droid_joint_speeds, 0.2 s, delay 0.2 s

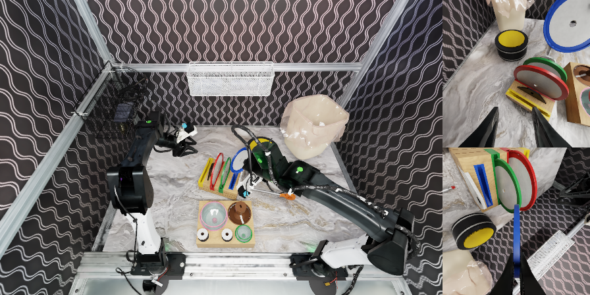R joints 49 80 75 -36 14 -114, 296 -33 258, 67 39 -63, 15 76 63, 7. L joints 3 110 100 -64 54 70, 412 184 209, 19 -79 -58, -97 -23 0, 44. Camera -130 56 870, 63 1 -77, 1 -100 -1

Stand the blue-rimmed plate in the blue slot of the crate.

[0.18, 0.38, 0.45, -0.46, 0.33, 0.08, 1.00, 0.00, 0.00, 0.00, 0.00, 0.00, 0.00, 0.51]
